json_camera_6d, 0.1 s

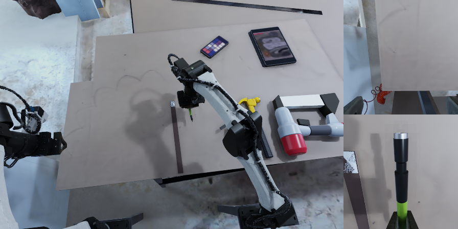R 77 -36 824, 1 40 92, 99 -15 5, 10. L -400 105 615, 0 23 97, 100 -10 2, 92. Camera 791, -2 -42 -91
{"right": {"position": [0.077, -0.036, 0.824], "rotation": [-0.160, -0.903, 0.400, 0.987, -0.152, 0.052], "gripper": 0.010}, "left": {"position": [-0.400, 0.105, 0.615], "rotation": [-0.098, -0.967, 0.234, 0.995, -0.096, 0.020], "gripper": 0.092}}

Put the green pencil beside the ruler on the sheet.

{"right": {"position": [0.076, -0.041, 0.815], "rotation": [-0.160, -0.909, 0.385, 0.987, -0.146, 0.066], "gripper": 0.000}, "left": {"position": [-0.400, 0.105, 0.615], "rotation": [-0.098, -0.967, 0.233, 0.995, -0.096, 0.020], "gripper": 0.093}}
